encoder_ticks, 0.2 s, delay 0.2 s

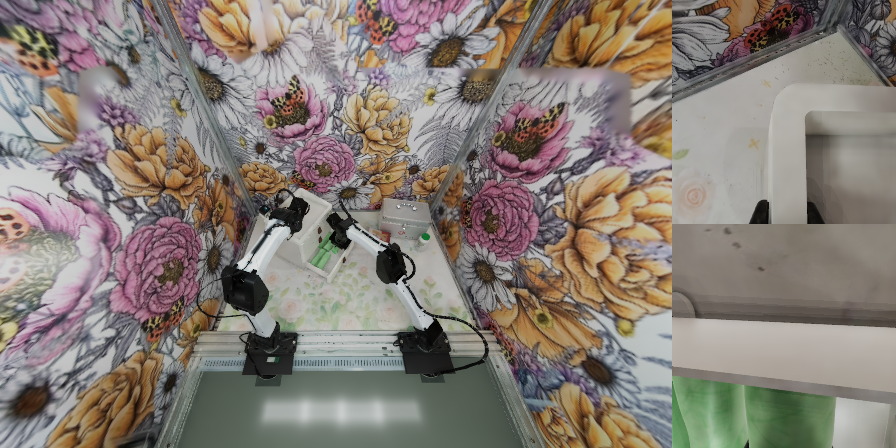R joints 38 148 137 -62 3 69, 451 35 47, 26 12 -96, -49 -84 -24, 25. L joints -17 98 97 -69 -44 -71, 387 306 261, 44 59 -68, 85 -51 11, 17. Camera -128 55 901, 65 -1 -76, -1 -100 1
2478,3736,3608,1337,2083,2832,25,1851,3161,3147,1261,1546,1241,17

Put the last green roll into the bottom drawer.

2482,3761,3660,1313,2078,2832,42,1851,3161,3147,1261,1546,1241,3
